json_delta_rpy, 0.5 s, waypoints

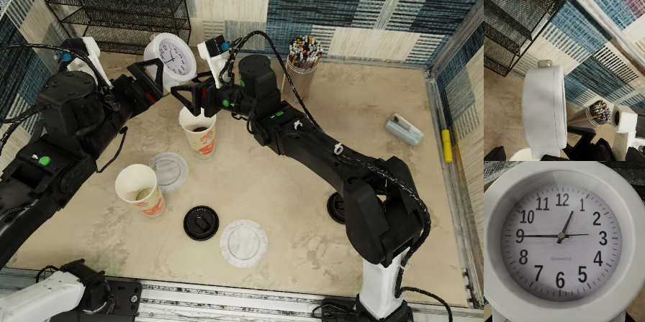R 423 127 257, 36 92 -18, 81 -40 -43, 73. L 367 187 351, 94 -22 -26, 0 -76 64, 85. Camera -19 -21 834, 43 3 -90, 8 -100 1

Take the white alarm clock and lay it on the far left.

{"right": {"position": {"x": 8.7, "y": 6.9, "z": 27.1}, "rotation": {"roll": 4.1, "pitch": -5.6, "yaw": 3.3}, "grip": 0.62}, "left": {"rotation": {"roll": 0.0, "pitch": 0.0, "yaw": -0.1}}}
